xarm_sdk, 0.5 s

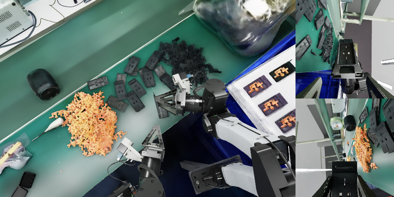R 307 -90 147, 41 90 -14, -14 -9 -99, 40. L 210 -50 154, 88 -47 -10, 14 5 99, 73. Camera 152 -2 779, 27 -8 -96, -31 -95 0
right.set_servo_cartesian([306.7, -90.5, 147.2, -98.2, 4.9, -25.3])
right.set_gripper_position(371)
left.set_servo_cartesian([210.4, -49.7, 154.1, 95.9, 6.2, 62.5])
left.set_gripper_position(673)

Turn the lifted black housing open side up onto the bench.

right.set_servo_cartesian([305.4, -90.3, 150.4, -97.7, 5.3, -24.6])
right.set_gripper_position(272)
left.set_servo_cartesian([214.3, -51.0, 157.8, 95.4, 6.8, 63.5])
left.set_gripper_position(682)
